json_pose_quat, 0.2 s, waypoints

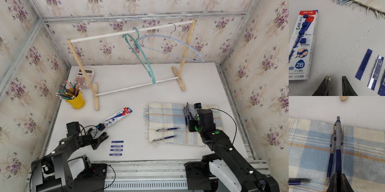R 249 -263 82, 68 7 -73, 10 -100 -1, 8. L 184 228 32, 42 -66 -62, -84 -55 1, 21. Camera -129 -7 923, 54 1 -84, -1 -100 -2
{"right": {"position": [0.249, -0.263, 0.082], "rotation": [0.022, -0.928, -0.044, -0.368], "gripper": 0.008}, "left": {"position": [0.184, 0.228, 0.032], "rotation": [0.212, 0.793, -0.426, 0.380], "gripper": 0.021}}

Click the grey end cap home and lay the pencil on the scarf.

{"right": {"position": [0.251, -0.284, 0.050], "rotation": [0.000, -0.932, 0.000, -0.363], "gripper": 0.000}, "left": {"rotation": [0.212, 0.793, -0.427, 0.379], "gripper": 0.022}}
